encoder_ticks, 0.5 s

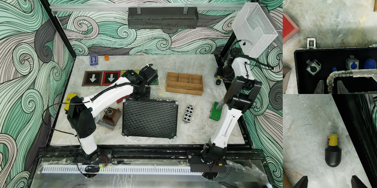R joints -20 131 116 -61 1 4, 477 -477 75, 22 -10 -97, -41 -91 -1, 57. L joints -47 102 94 -68 -10 -41, 286 42 165, 28 -6 -96, -9 -100 3, 17. Camera -136 26 888, 52 2 -85, 1 -100 -2
1825,3541,3365,1358,2063,2095,57,1517,3212,3122,1277,1934,1576,17

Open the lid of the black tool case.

1825,3541,3365,1358,2063,2095,56,1302,2998,2973,1289,1662,1403,12
